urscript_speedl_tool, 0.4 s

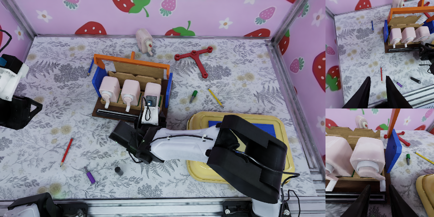R -10 635 313, 17 48 86, 99 -5 -16, 37. L -321 453 243, 14 82 56, 97 1 -25, 31. Camera 696, 2 88 47, 100 -3 0

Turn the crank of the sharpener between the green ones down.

speedl(in_tool([-0.005, -0.042, 0.000, 0.10, -0.01, 0.16]), a=5) # right
rq_move(153) # right
speedl(in_tool([0.000, 0.000, 0.000, 0.00, 0.00, 0.00]), a=5) # left
rq_move(170) # left
